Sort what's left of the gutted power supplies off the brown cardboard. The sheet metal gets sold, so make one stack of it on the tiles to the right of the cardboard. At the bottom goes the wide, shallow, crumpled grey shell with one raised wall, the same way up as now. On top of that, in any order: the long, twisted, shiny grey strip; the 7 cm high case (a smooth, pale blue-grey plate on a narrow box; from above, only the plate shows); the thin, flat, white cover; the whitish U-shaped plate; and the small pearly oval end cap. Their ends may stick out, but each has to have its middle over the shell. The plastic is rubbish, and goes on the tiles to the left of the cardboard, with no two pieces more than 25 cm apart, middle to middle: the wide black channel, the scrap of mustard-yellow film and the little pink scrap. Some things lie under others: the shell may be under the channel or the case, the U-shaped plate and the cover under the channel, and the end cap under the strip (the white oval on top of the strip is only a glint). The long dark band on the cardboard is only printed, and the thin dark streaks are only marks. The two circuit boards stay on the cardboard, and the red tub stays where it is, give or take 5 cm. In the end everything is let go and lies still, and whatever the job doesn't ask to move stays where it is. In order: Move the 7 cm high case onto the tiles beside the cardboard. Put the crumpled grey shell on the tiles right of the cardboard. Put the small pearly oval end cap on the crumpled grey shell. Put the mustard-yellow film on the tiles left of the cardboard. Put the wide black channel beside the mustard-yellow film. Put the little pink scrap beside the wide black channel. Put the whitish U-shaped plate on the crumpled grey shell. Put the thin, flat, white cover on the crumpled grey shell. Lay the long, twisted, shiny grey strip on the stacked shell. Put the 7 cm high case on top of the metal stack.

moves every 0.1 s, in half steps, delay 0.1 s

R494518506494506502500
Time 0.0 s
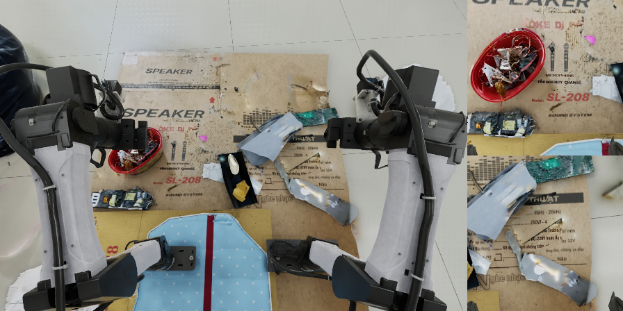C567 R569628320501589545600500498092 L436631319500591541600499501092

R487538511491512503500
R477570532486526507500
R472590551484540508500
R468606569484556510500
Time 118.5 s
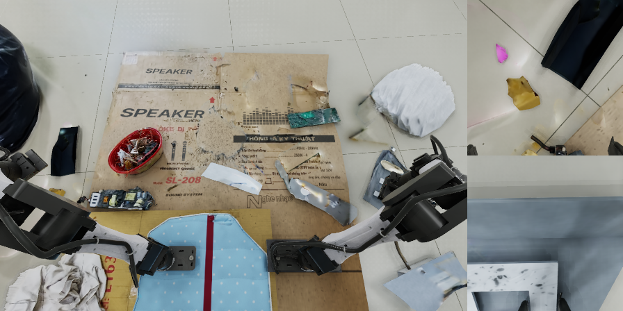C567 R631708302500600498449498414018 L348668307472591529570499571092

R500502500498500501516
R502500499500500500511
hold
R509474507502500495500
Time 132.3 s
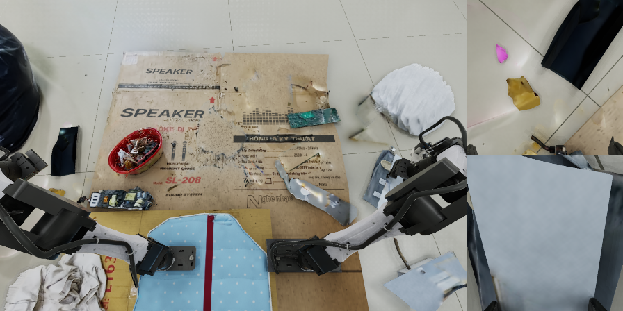C567 R643699313506600507587498452060 L348668307472591529570499571092

R484556491493500509490
R481548490493500509490
R481546490493500509490
R481546490493500509490
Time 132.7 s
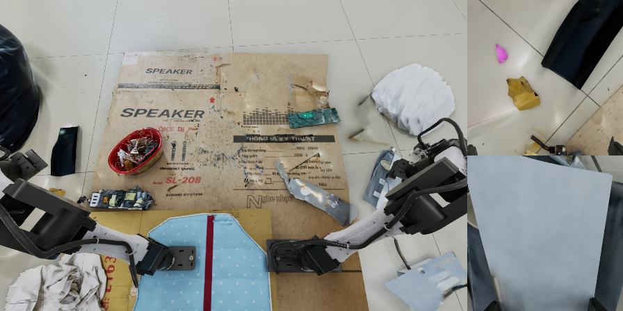C567 R644701314507600507588497452060 L348668307472591529570499571092

R483544489493500509490
R484538491495500508490
R492522495
R498506501
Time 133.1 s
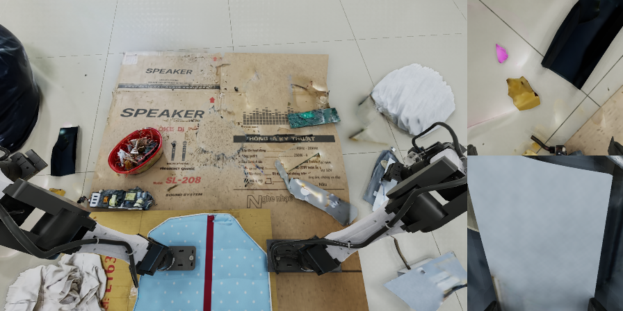C567 R641706312503600504588500452060 L348668307472591529570499571092

hold
hold
R501500502500500500514
R501500502500500500510
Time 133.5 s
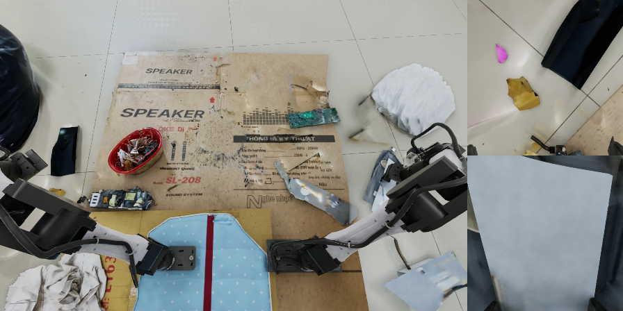C567 R641707312503600504588500452062 L348668307472591529570499571092

R501500502500500500505
hold
R506476506503500497500
R514454510504500494500
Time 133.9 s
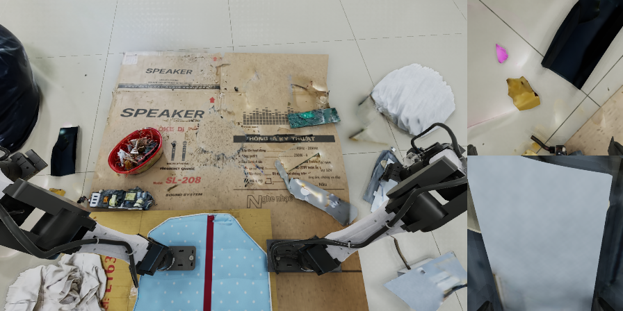C567 R641707312503600504588500452069 L348668307472591529570499571092

R517416513507500491500
R521382518510502486500
R502360510512506485500
R484340504513512483500
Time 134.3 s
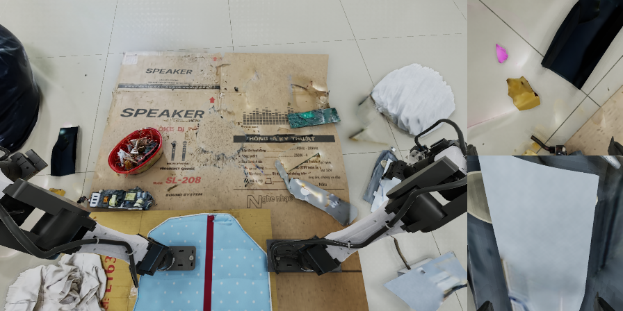C567 R641701312502600503588500452069 L348668307472591529570499571092

R455370493508528487500
R432410488505540492500
R409456484499558498507
R401484479496572501507
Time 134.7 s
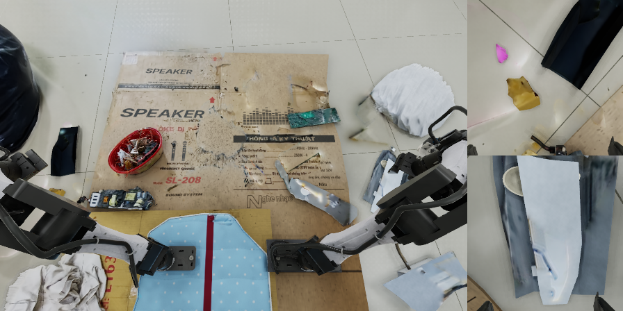C567 R634685311506600507581499441071 L348668307472591529570499571092

R410488480497584499507
R419482481499590496500
R429480485500594494506
R431482485499594492505
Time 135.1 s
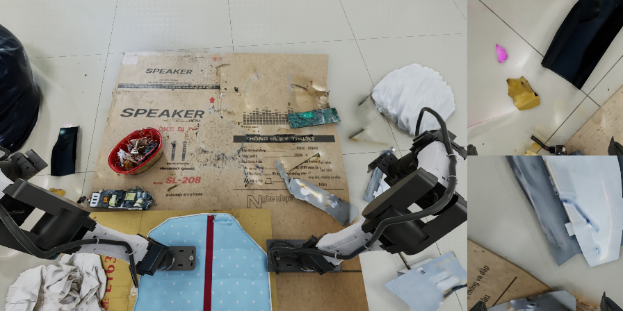C567 R617686308502600501555499417080 L348668307472591529570499571092

R430486483500596494506
R428486483500596494500
R426490482500596494505
R422494479498596494500
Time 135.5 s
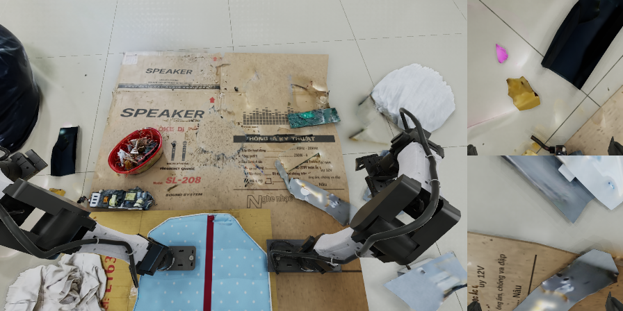C567 R604686307502600497515497401088 L348668307472591529570499571092

R421496475498592494500
R421494475500590494500
R418502474498578494500
R416510473497568497500
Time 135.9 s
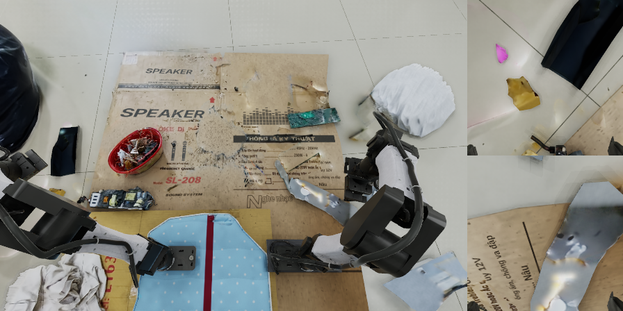C567 R590688304500600495475495403090 L348668307472591529570499571092

R426514478497550497500
R439512484499538496500
R468502493502524495500
R486494497504516494500
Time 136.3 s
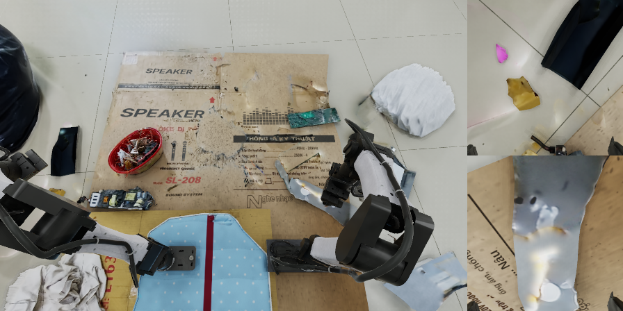C567 R578692301498599490455490411090 L348668307472591529570499571092

R497490497504510494500
R499490498504506494500
R499490496505504496500
R501490496503502497500
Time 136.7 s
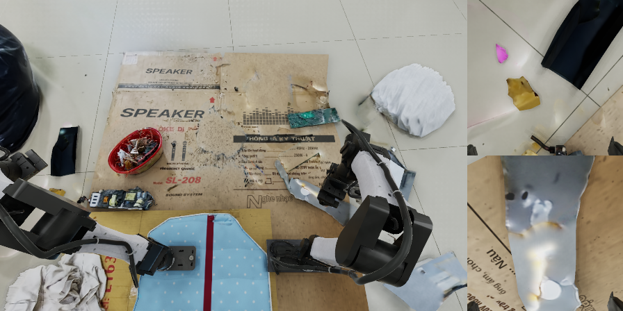C567 R577692301498600491451491414090 L348668307472591529570499571092

R501492497
hold
hold
hold
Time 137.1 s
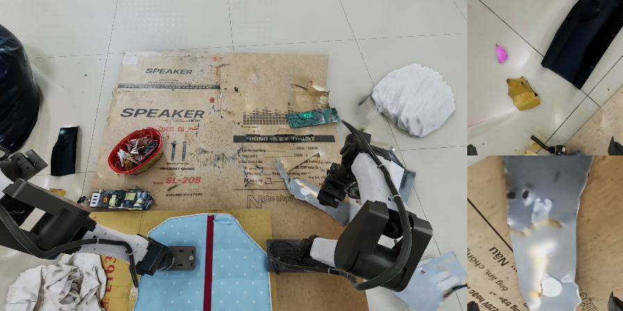C567 R577691301499600493450493414090 L348668307472591529570499571092

hold
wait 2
R499518485496500501500
R495534474495498504500
R497548474495498504500
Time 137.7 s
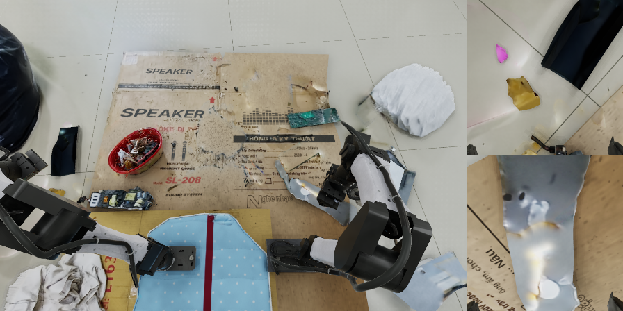C567 R577692299499600491450492414090 L348668307472591529570499571092

R498552484
R503546497
R504542501499498503500
R504538501
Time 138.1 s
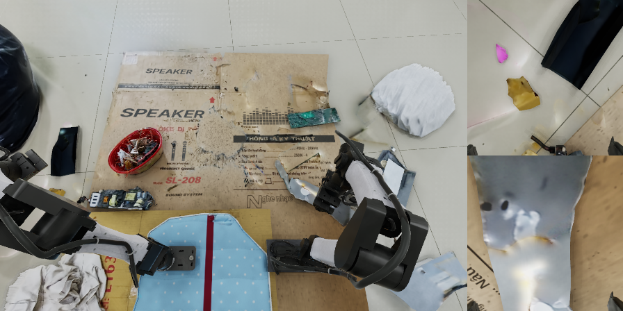C567 R576700298499600493450493413090 L348668307472591529570499571092

R503534497
R502534495
R502534495
R503532497499500503500
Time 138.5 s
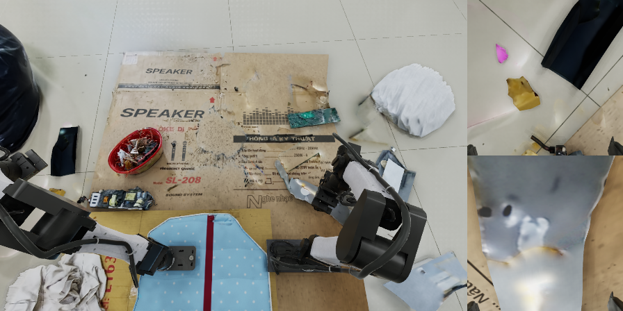C567 R576704299499600493451494413090 L348668307472591529570499571092

R504532501
R504524499
R502516495
R502512495
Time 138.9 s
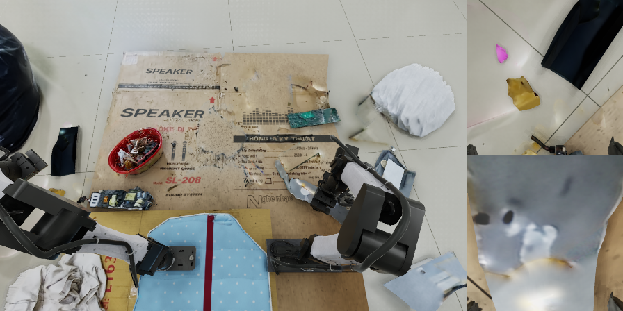C567 R577707299500600494451495413090 L348668307472591529570499571092

R502510495
R502510495
R503510497
R501508497
R502504499
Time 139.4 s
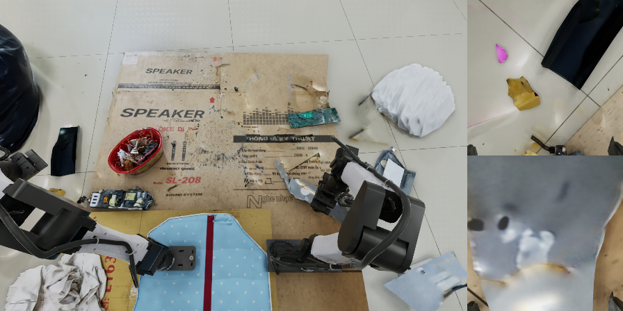C567 R577708299499600493451493413090 L348668307472591529570499571092

hold
hold
hold
hold
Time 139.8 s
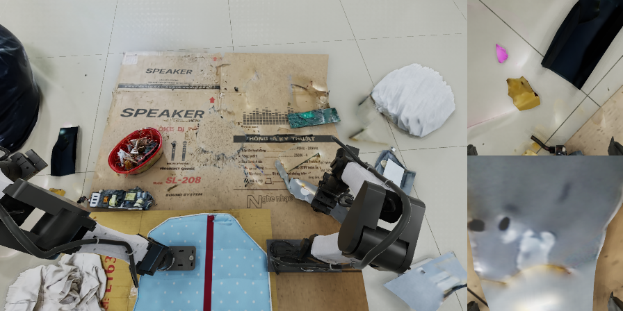C567 R577708299499600493451493413090 L348668307472591529570499571092

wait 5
R500502500501502502460
R500502500501502502460
R499502498499500503460
R497500499499500503460
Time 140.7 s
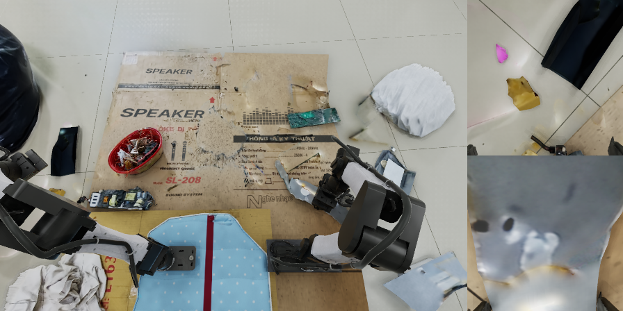C567 R577708299499600493451494413074 L348668307472591529570499571092

R497500499501500502460
hold
R499490504502500499490
R503480509504500499490
R507458521508500497490
R510434528511500496490
R521408546519500493490
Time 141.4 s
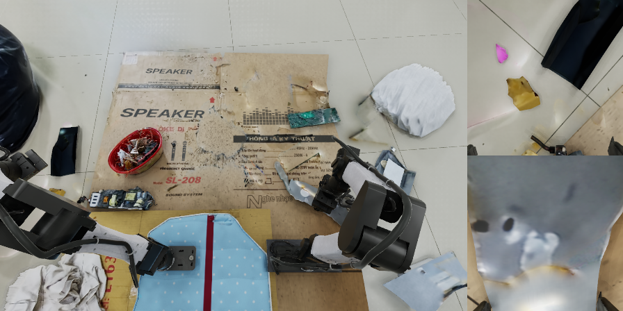C567 R577707297497599490451490413074 L348668307472591529570499571092

R525392552521500493490
R520402533511500496490
R512416515504498499490
R508442510
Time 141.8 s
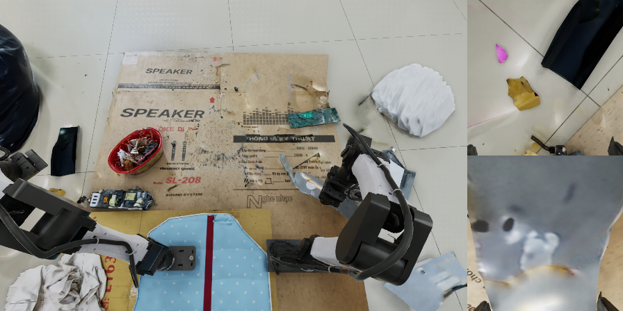C567 R578694300497600491450491414074 L348668307472591529570499571092

R509460518509498495490
R509470518511500494490
R508472516511500494490
R508472516511500494490
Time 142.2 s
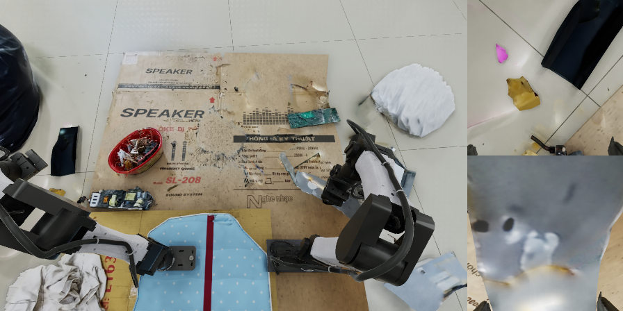C567 R579691300496599489451489414074 L348668307472591529570499571092

R508472516511500494490
R505476515509500495490
R503486508
R501496502
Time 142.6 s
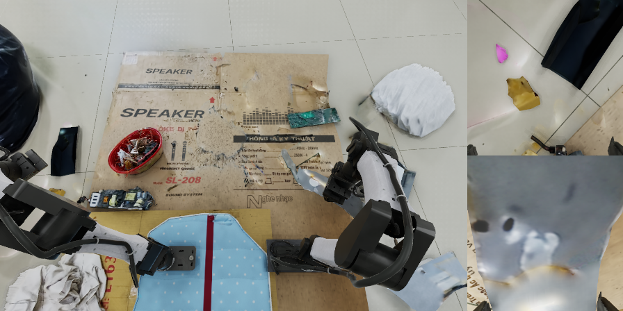C567 R579688302498600493451493413074 L348668307472591529570499571092

hold
hold
R524496508499488498490
R548492515499478498490
R580492522499454498490
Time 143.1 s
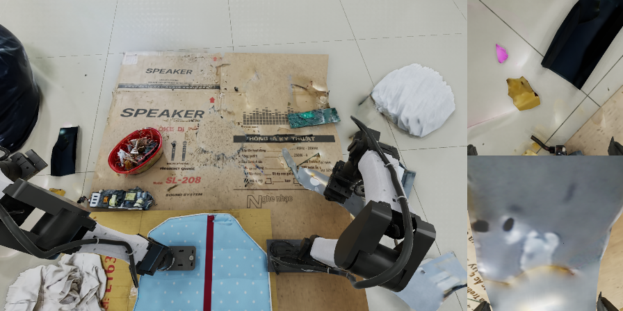C567 R581687303499600495452495412074 L348668307472591529570499571092

R597500520493434498490
R597506516491416499490
R593510515491406499490
R586512514491400499490
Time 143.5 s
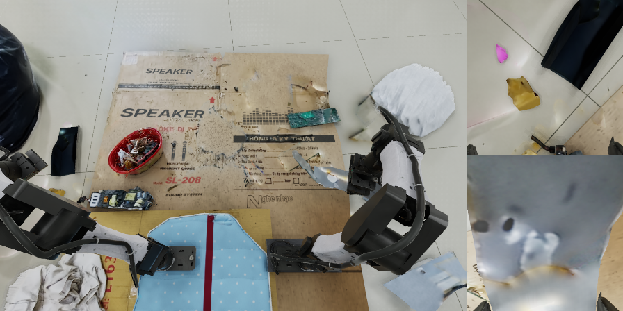C567 R596684307502600496476497403074 L348668307472591529570499571092

R584514514493400498490
R585518516493400498490
R585520516493400498490
R588524521495400498490
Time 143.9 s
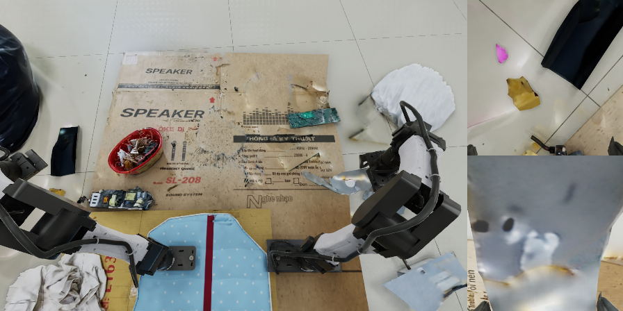C567 R610684310505600496521495402074 L348668307472591529570499571092

R591526522497400499490
R594530525497400499490
R598532529499400498490
R601538533500412500490
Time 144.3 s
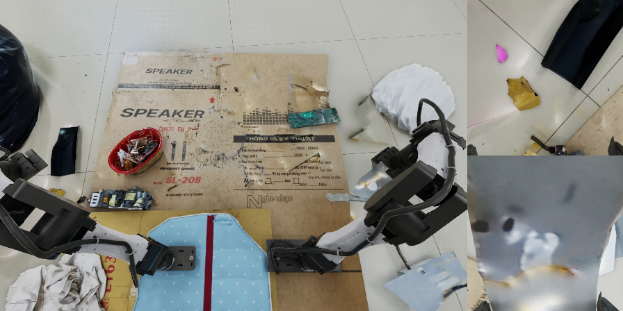C567 R625686314509600499562494422074 L348668307472591529570499571092

R604542535502424499490
R577556525499446504490
R550568514497462510490
R517582507498476511490
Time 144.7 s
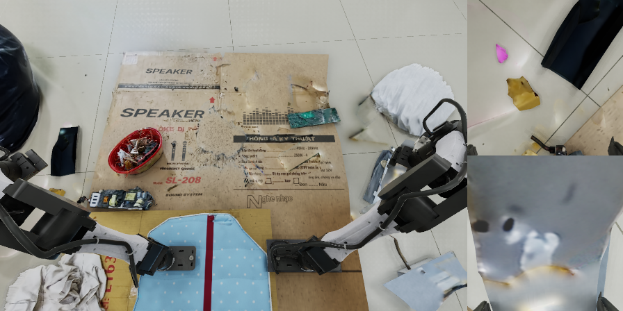C567 R641690318511599502584491446074 L348668307472591529570499571092

R498592501498486511490
R498584501501492508490
R496582499501496508490
R493568498499496509490
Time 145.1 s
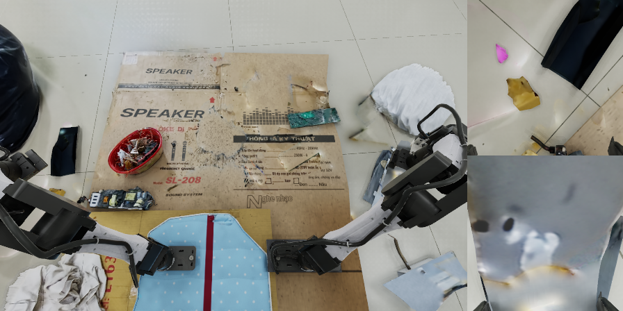C567 R645697320512599503587491451074 L348668307472591529570499571092

R487554492498498511490
R486546490498498511490
R486544490498498511490
R486544490498498511490
R486544490498498511490
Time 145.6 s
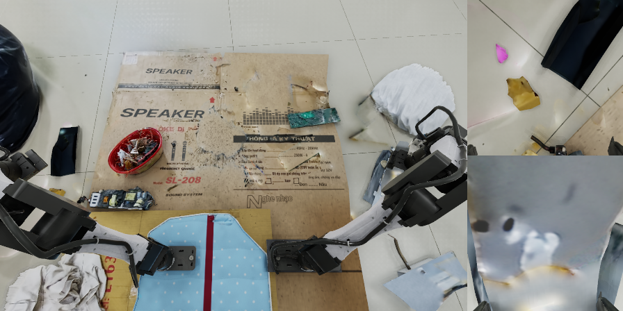C567 R645700321513599504587491452074 L348668307472591529570499571092

R486538490497498510490
R490522495
R496506501
hold
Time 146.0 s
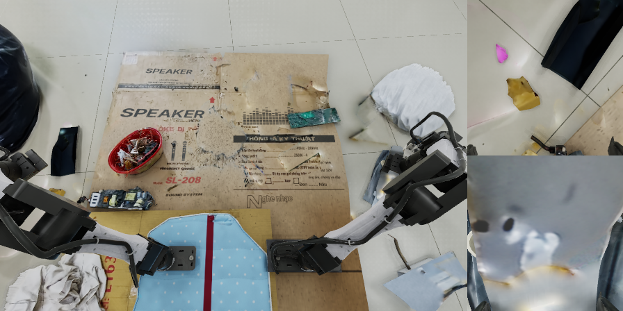C567 R644705319508600503588494453074 L348668307472591529570499571092

hold
hold
R503500501500500500514
R503500501500500500511
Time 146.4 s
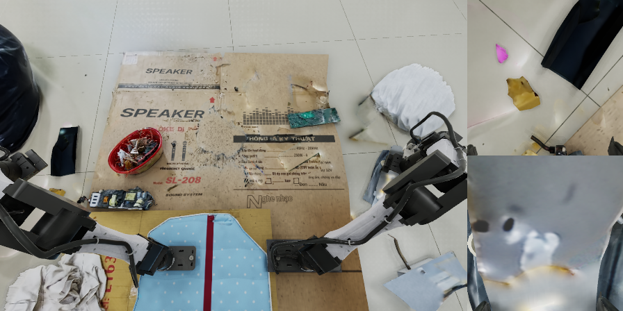C567 R643705319508600503588495453074 L348668307472591529570499571092

R503500501500500500509
R503498501
R506476506503500497500
R512454510506500494500
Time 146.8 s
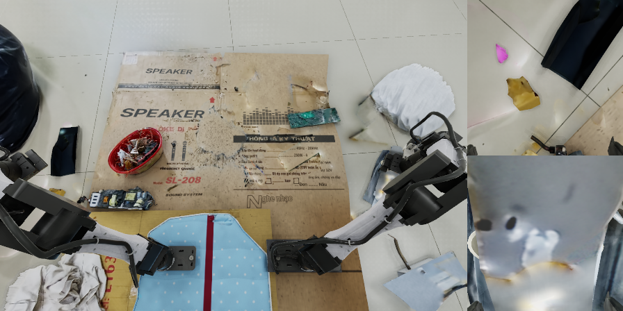C567 R643705319508600503588495453084 L348668307472591529570499571092

R514418514507500491500
R516386515509502488500
R515360495510504488500
R513342476514506484500
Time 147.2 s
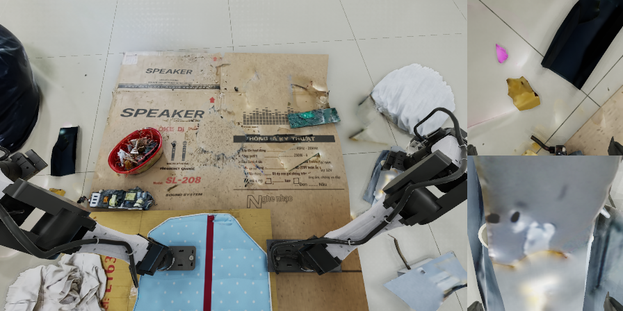C567 R644699319507600502588495453084 L348668307472591529570499571092

R517354436514512486500
R518378404516518490500
R521416371516528498500
R513450348515534505500
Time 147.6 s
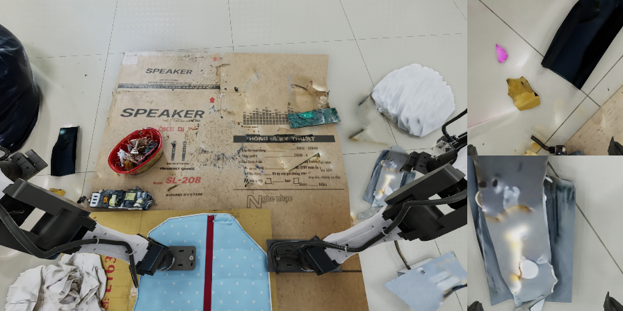C567 R647681308511599507583495445084 L348668307472591529570499571092

R509472342518540508505
R506478345522544509505
R505478349525546504500
R509478354525546499500
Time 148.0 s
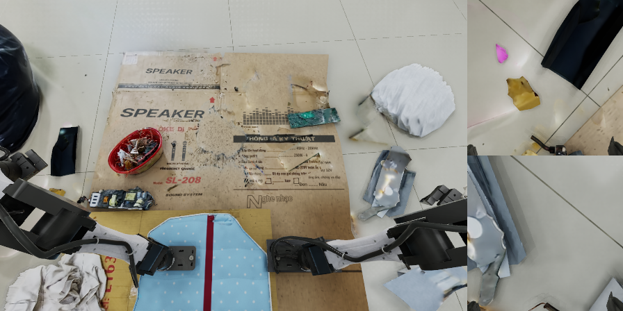C567 R652680279507599512565504425089 L348668307472591529570499571092

R513486359526542495500
R518492362524540491500
R518500374520528491500
R521510388514518491500
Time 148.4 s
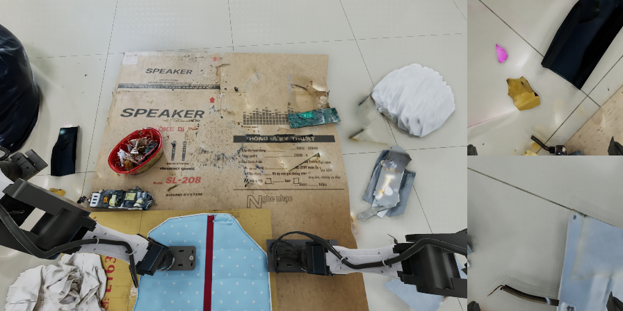C567 R655680251513597520542514410089 L348668307472591529570499571092

R519516423511504494500
R519516446507498495500
R519500476504494492500
R516488492501496491500
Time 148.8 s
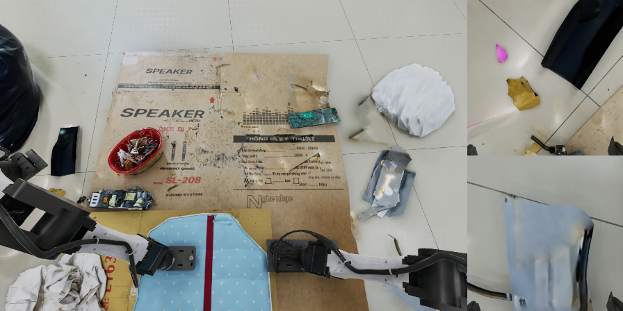C567 R656685237514596524535518408089 L348668307472591529570499571092

R513484502501496491500
R511484502502498493500
R511484502502498493500
R511486502
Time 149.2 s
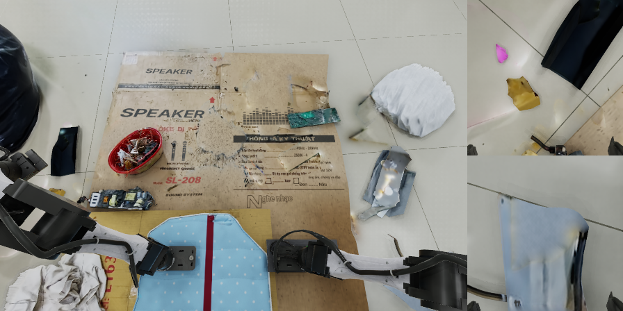C567 R657685236516596525536518409089 L348668307472591529570499571092

R509486501
R504490501
R503492501
R502492499
